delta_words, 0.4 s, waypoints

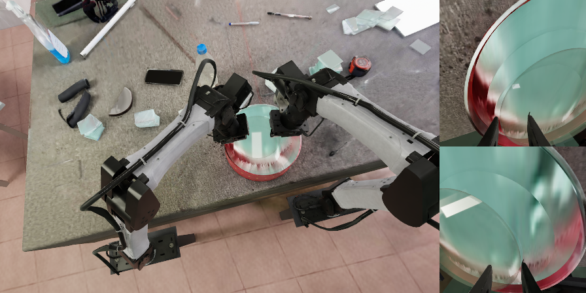R 120 650 268, -22 98 -2, 97 22 8, 29. L -2 658 262, 25 97 3, 96 -26 12, 29. Camera 776, -8 94 34, 100 9 0

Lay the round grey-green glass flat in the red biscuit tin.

R left 19 down 7 near 6 tipnear 2 ccw 5 tipleft 10 close 1 L right 41 down 12 near 11 tipnear 2 cw 2 tipright 5 close 1
